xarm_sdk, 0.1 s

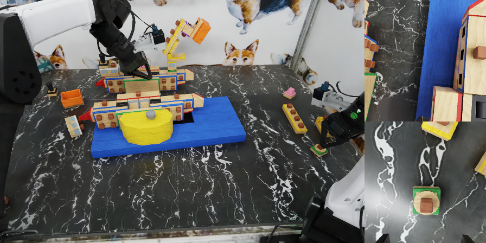R 238 -450 65, 17 9 -98, 36 -93 -2, 59. L 453 31 145, 13 -54 -83, -98 -20 -3, 0. Camera -158 -35 505, 74 -4 -67, -6 -100 0
right.set_servo_cartesian([238.4, -450.1, 64.7, -178.8, -11.1, 21.0])
right.set_gripper_position(545)
left.set_servo_cartesian([453.0, 31.1, 144.6, -177.9, -34.0, -79.8])
left.set_gripper_position(0)

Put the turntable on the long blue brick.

right.set_servo_cartesian([247.5, -448.8, 40.8, -179.5, -11.8, 18.7])
right.set_gripper_position(547)
left.set_servo_cartesian([454.3, 31.1, 143.4, -178.0, -34.3, -79.6])
